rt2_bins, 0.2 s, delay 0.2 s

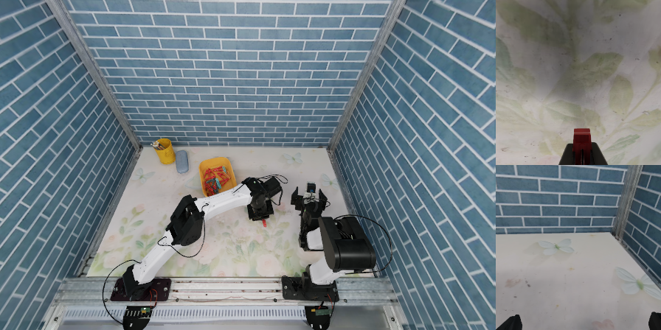R 359 -342 128, 97 -22 -13, -20 -97 11, 92. L 266 -145 48, 0 -22 -98, 13 -97 22, 12. Camera -127 -67 879, 64 -1 -77, 0 -100 1

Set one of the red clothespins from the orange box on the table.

0 128 128 128 128 128 128 0 129 128 124 127 128 128 255
